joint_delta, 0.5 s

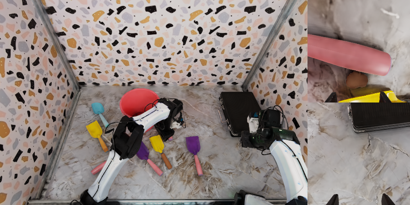R joints -13 65 55 -56 1 -7, 248 -370 162, 41 -11 -91, -14 -99 6, 49. L joints -42 141 122 -76 -1 21, 346 7 36, -4 5 -100, -89 -46 1, 45. Camera -132 58 876, 65 0 -76, 0 -100 0

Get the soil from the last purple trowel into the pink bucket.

R500500500500500500501 L502507477534499512501
